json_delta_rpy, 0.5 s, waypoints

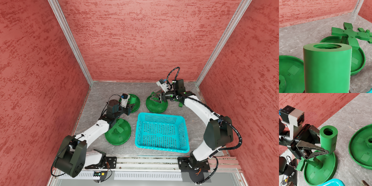R 359 -38 264, 9 95 -30, 79 -25 -57, 75. L 352 112 186, 71 -63 -32, -61 -77 18, 39. Camera -110 55 878, 63 0 -77, 0 -100 0

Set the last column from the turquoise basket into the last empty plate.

{"right": {"position": {"x": 17.3, "y": 51.3, "z": -12.6}, "rotation": {"roll": -0.2, "pitch": -0.9, "yaw": -2.2}}, "left": {"position": {"x": 0.3, "y": 0.9, "z": 2.1}, "rotation": {"roll": 0.1, "pitch": -0.2, "yaw": 0.1}, "grip": 0.00}}
